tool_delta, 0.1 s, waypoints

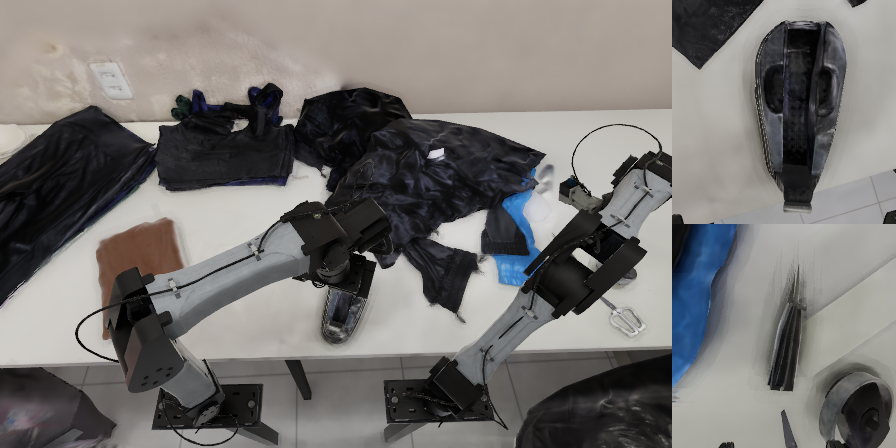R 544 744 434, 13 99 10, 90 -16 41, 42. L -4 683 315, 7 97 22, 96 0 -29, 91. Camera 865, -1 84 54, 100 1 0

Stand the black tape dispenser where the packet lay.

R502504561516495509501 L467506554499498500501
